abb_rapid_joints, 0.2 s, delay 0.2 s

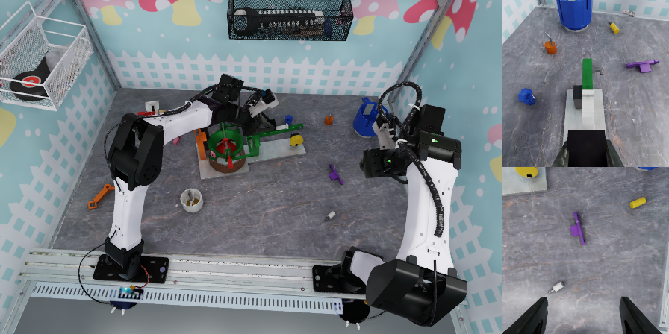R joints -16 62 70 -72 -12 -22, 238 -336 230, 48 8 -87, 15 -99 0, 59. L joints -30 121 97 -17 37 29, 433 -66 152, 21 -82 -53, -97 -24 0, 26. Camera -198 -32 845, 56 2 -83, 5 -100 1
T_ROB_R: MoveAbsJ [-16.3,61.8,70.4,-71.5,-12.2,-21.7], vmax, fine, tool0;
T_ROB_R: g_MoveTo 58.7;
T_ROB_L: MoveAbsJ [-30.4,121.0,96.7,-17.0,37.2,28.7], vmax, fine, tool0;
T_ROB_L: g_MoveTo 26.0;

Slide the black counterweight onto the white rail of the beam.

T_ROB_R: g_MoveTo 59.7;
T_ROB_L: MoveAbsJ [-30.2,120.6,95.0,-16.6,37.2,29.2], vmax, fine, tool0;
T_ROB_L: g_MoveTo 0.0;
